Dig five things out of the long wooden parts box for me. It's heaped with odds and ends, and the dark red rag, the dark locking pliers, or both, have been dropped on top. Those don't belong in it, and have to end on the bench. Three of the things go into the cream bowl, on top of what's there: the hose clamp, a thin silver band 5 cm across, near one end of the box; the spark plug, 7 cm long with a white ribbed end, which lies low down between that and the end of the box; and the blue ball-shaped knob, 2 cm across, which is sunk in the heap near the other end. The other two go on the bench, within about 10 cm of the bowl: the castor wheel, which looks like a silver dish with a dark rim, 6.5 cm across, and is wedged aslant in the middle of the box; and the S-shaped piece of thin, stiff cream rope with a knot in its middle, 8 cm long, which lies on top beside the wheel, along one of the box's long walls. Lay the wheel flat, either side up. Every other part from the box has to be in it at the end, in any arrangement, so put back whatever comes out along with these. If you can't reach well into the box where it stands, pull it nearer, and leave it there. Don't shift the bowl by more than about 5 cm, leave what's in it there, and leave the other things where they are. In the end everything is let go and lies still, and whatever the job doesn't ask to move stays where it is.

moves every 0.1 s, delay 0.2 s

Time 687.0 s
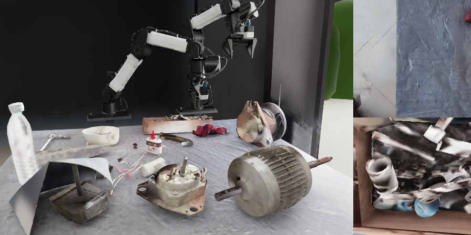C515 R520573557501600493402500480030 L568524569510587452403498476094

R499493499
R500495499
hold
R499502500
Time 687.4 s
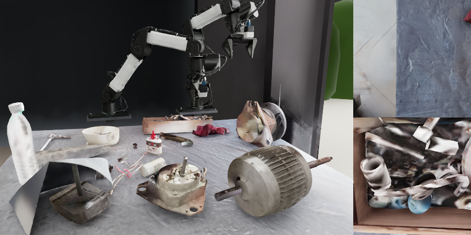C515 R519570557500600490402498481030 L568524569510587452403498476094

R500502501
R500502501
R500502501
R500502500
R500502500
R500502500
R500502500
R500502501
R500515501
R500529501
R501538501
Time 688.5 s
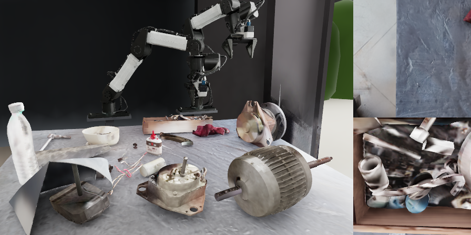C515 R518571557499599490402497482030 L568524569510587452403498476094

R506538499499500496500
R511530498499500494500
R513524497498500494500
R514518497498500494500
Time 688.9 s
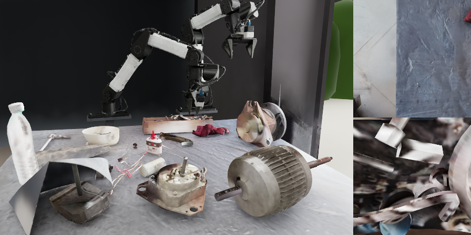C515 R515583558494599491402493481030 L568524569510587452403498476094

R512518498499500495500
R509514498499500496500
R507510499499500497500
R505508499
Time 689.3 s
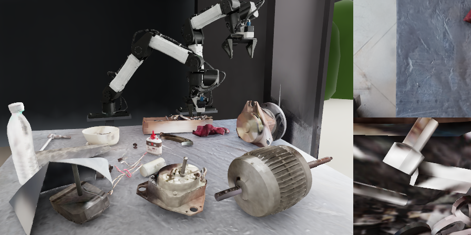C515 R517587557497599490402495481030 L568524569510587452403498476094

R505508499
R504508499
R504508499
R504507500
R504507499
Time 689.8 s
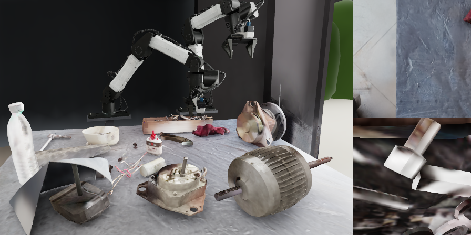C515 R517587557497599490402495483030 L568524569510587452403498476094

R504507499
R504507499
R504507499
R504507500
R504507499
R504507499
R504507499
R504507500
R504507500500498498479
R504507500500498498479
R501506499500498499489
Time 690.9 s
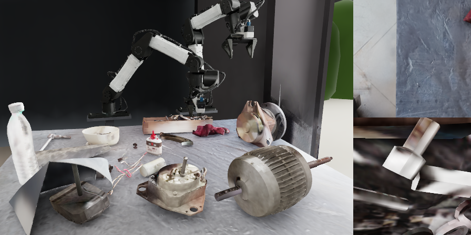C515 R518587557499600490401497483021 L568524569510587452403498476094

R499506499500498500491
R499506500500498500491
R499506499500498501491
R498500501
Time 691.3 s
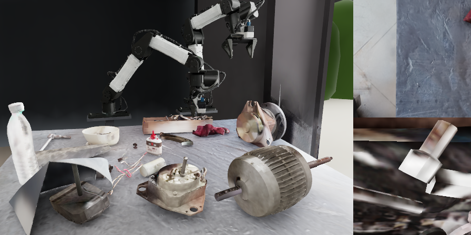C515 R518588557499599490401497483019 L568524569510587452403498476094

R498493503
R499487503
R499480504
R499465504
R499451504
R499447503
R495450502
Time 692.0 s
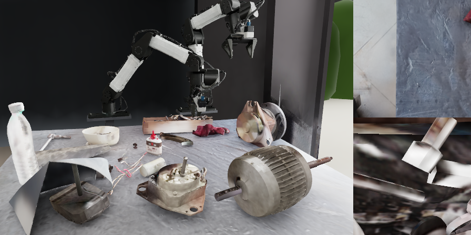C515 R519584558499599489402498482019 L568524569510587452403498476094

R491464503
R490474503
R491480503
R493481502
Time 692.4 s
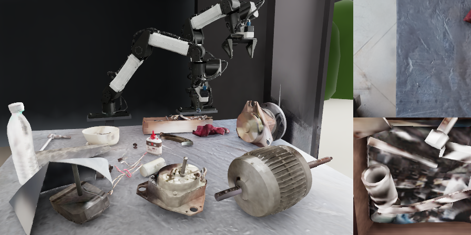C515 R520576558499599489402497482019 L568524569510587452403498476094

R495481502
R497482501
R498485501
R499487501
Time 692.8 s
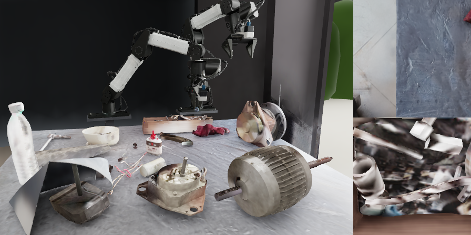C515 R518574558497599490402495482019 L568524569510587452403498476094

R500489501
R501492500
R502496500
hold
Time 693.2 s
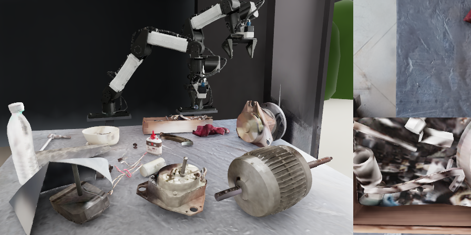C515 R518571558498599490402496482019 L568524569510587452403498476094

R502501500
R502501500
R502501500
R501502500
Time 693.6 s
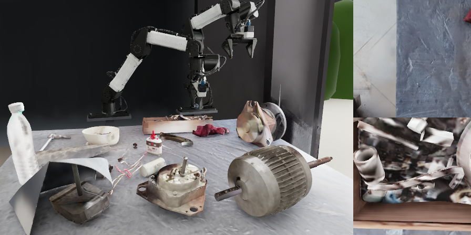C515 R518571558499599489402497481019 L568524569510587452403498476094

R501502500
R501502500
R501502500
R501502500
R500503500
R487502493
R474502486501499500490
R452501474
R440496461501498498490
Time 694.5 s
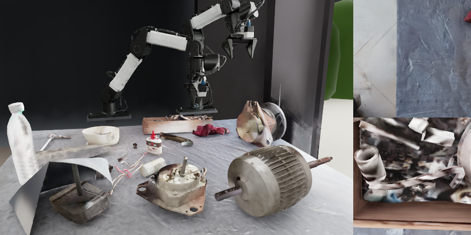C515 R515572559497599490402495480019 L568524569510587452403498476094

R434494452500498496490
R435495451500496496490
R435500455500494497490
R435502458500493498490
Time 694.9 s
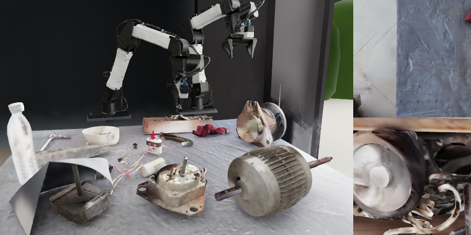C515 R493569546496600492402495481019 L568524569510587452403498476094

R432503459500492498490
R432502459500491498490
R431502459500491498490
R431502459501490499490
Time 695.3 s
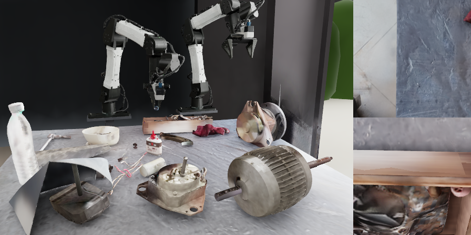C515 R470568532497600494402495479019 L568524569510587452403498476094

R430503461501490499490
R429503462501490499490
R429507464502489500490
R431510463502489500490
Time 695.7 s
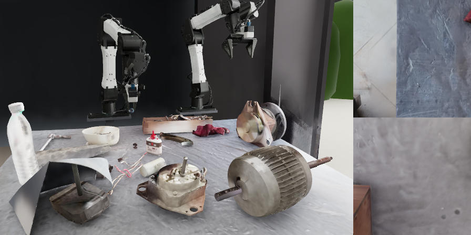C515 R446568518497600495403496477019 L568524569510587452403498476094

R445526468503489500490
R458544476504489500490
R478552486504491500490
R491552492502493499490
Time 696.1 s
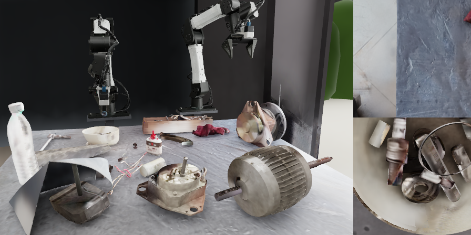C515 R425571508497600496404496472019 L568524569510587452403498476094

R497545496501496499490
R498538496
R499528496
R499522497
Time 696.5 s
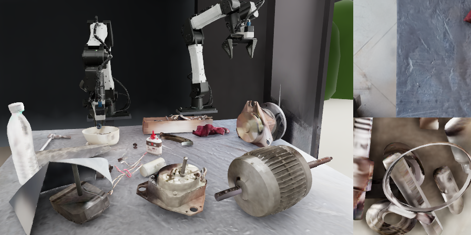C515 R424581506497600498406497466019 L568524569510587452403498476094

R499518499
R499518502
R499518503
R498518503
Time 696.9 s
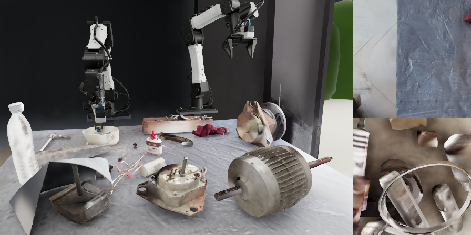C515 R424582505498600495406496466019 L568524569510587452403498476094

R499515503503500499514
R499513504503500499513
R499512504503500500510
R498501501
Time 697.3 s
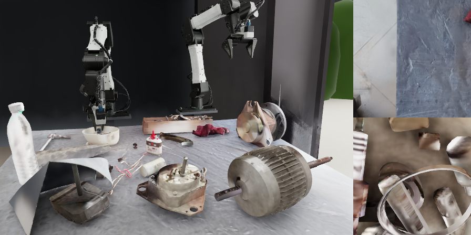C515 R424586506498600498406497465031 L568524569510587452403498476094

R499493496
R499492496
R499492496
R499492496
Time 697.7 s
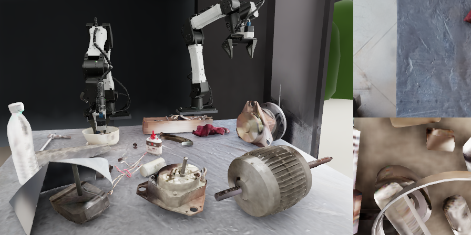C515 R424589507498600500406498465031 L568524569510587452403498476094

R500493497
R500493497
R500493497
R500493497
R500494497
R500496499
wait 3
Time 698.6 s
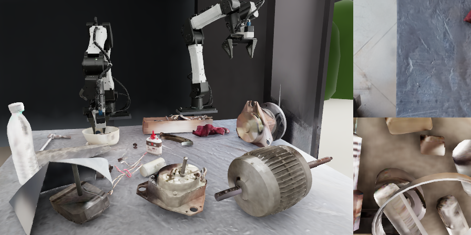C515 R424587505498600498406498465031 L568524569510587452403498476094

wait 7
R500485502
R500469501500498500500
R513449506498488502510
R526438512497477504510
R548453527499471505512
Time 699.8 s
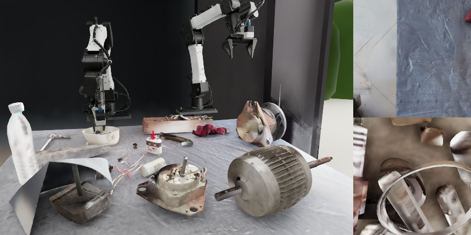C515 R424580505498600496407497464035 L568524569510587452403498476094

R565473538501469506508
R571495544503472507511
R570504543502475508507
R568507540500477508510
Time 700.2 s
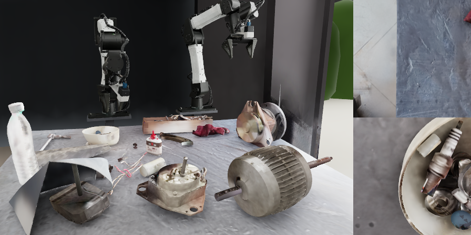C515 R446565514497600491424492436050 L568524569510587452403498476094

R567507537499480507507
R568508535498481507511
R571509531498481507507
R572513531498481508510
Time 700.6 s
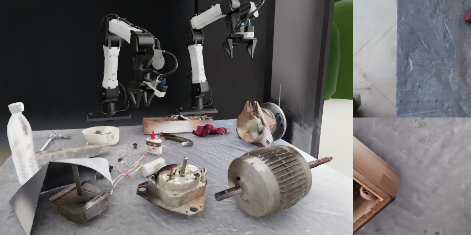C515 R471564528496599487448487416063 L568524569510587452403498476094

R571515531498481509507
R562514529498484509509
R554514526498485509506
R537514519499490508505
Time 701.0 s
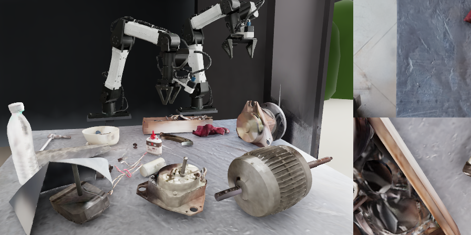C515 R498564540497598482472482406075 L568524569510587452403498476094

R526515514499492508500
R511515508500496508500
R504515503500498507500
R499516502500500507500
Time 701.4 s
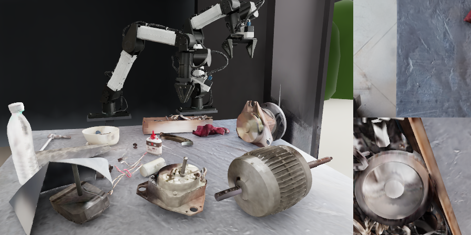C515 R510564545497598480482480404079 L568524569510587452403498476094

R499516501500500506500
R501516501500500505500
R502516501500500505500
R502514501501500504500
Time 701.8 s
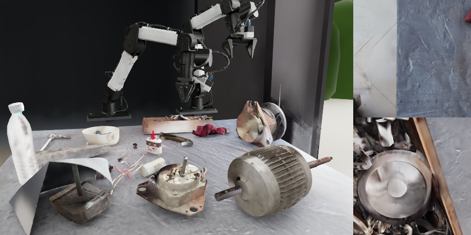C515 R509565545495598480483479404079 L568524569510587452403498476094

R501509501
R500502500
hold
hold
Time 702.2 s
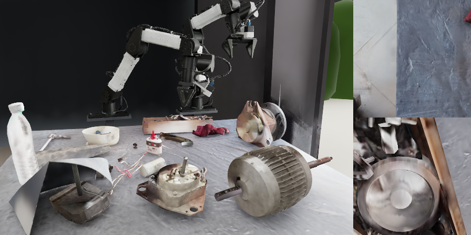C515 R509569546491598481484479403079 L568524569510587452403498476094

R500511500
R500523500
R500532501500501500500
R502536500500501500500
R506530498
R507528498499501497500
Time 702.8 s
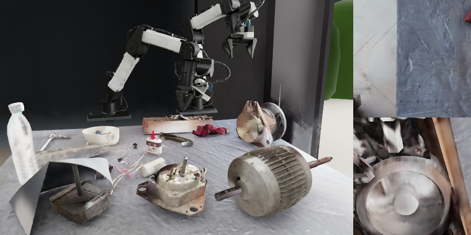C515 R507575547488598482484480403079 L568524569510587452403498476094

R505527498
R505526499
R505521499
R505516499
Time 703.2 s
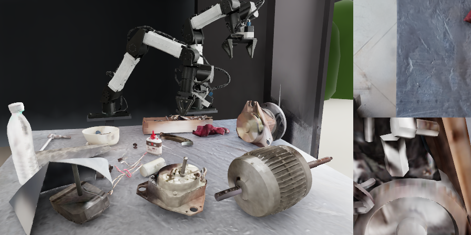C515 R508580546489598482483480403079 L568524569510587452403498476094

R504514499
R503514499
R503514499
R503514499
R503514499
R503514499
R503514499
R503514500
R503514500
R503514500
R503514500
R503505500
R503497500
R503495500499504500500
R504493499497507500500
R503493499497509501500
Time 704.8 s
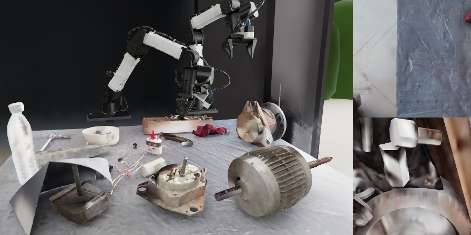C515 R508581546489598481482479404079 L568524569510587452403498476094

R499494500497510502500
R496498501498510503500
R495501501498510504500
R496505501498508503500
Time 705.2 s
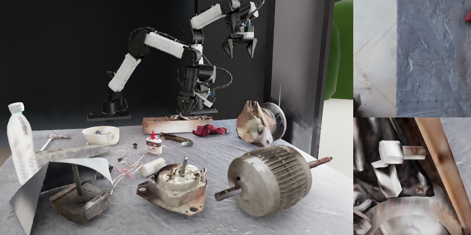C515 R510579545488597479474476406079 L568524569510587452403498476094

R497508501498506503500
R497510500499504502500
R497514500
R497512500
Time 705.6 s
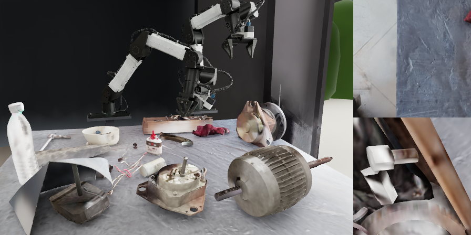C515 R510581546485596478468474409079 L568524569510587452403498476094

R497510500
R497510500
R497510500
R497510500
R497510500
R497510500
R497510500
R497510500
R497510500
R497510500
R497510500
R497510500
R497504500
R497498500
R497498500501498501500
R497498500502496501500
R497498500503493501500
R497499500503491501500
R497501500504490501496
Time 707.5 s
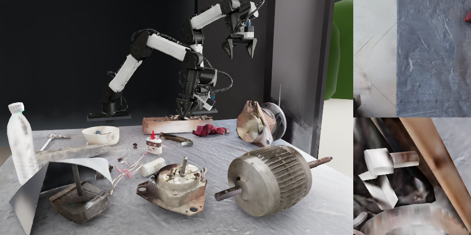C515 R510582546485596478468474409079 L568524569510587452403498476094

R496503500504491501500
R496506500504493501500
R496509500503495501500
R497507501503496500500
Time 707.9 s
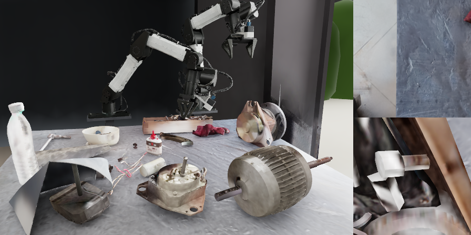C515 R510582546485596478474474407076 L568524569510587452403498476094

R498505501503497500500
R499503502504497499500
R500502503504498499500
R500502503504498499500
